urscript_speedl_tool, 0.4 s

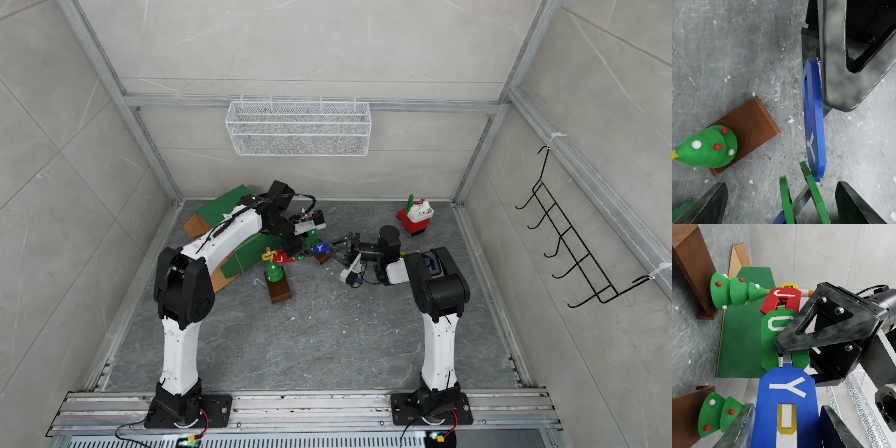R -4 733 526, -99 1 11, -1 -100 1, 43. L -73 731 538, 54 83 13, 23 1 -97, 74. Camera 876, 2 76 65, 100 -2 0

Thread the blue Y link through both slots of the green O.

speedl(in_tool([-0.001, 0.000, 0.000, -0.01, -0.01, 0.01]), a=5) # right
rq_move(255) # right
speedl(in_tool([0.000, 0.000, 0.000, 0.00, 0.00, 0.00]), a=5) # left
rq_move(56) # left
